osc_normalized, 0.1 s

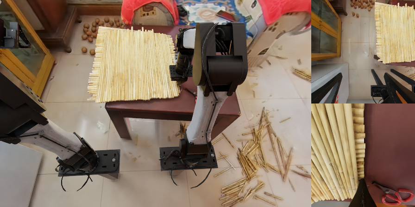R 331 -183 22, -1 0 -100, 2 -100 0, 1. L 274 349 297, 46 -1 -89, -1 -100 1, 95. Camera -113 -33 620, 49 -5 -87, -5 -100 3

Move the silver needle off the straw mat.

[0.003, 0.012, 0.001, 0.009, -0.013, 0.006, 1.00, 0.000, 0.000, 0.000, 0.000, 0.000, 0.000, -1.00]
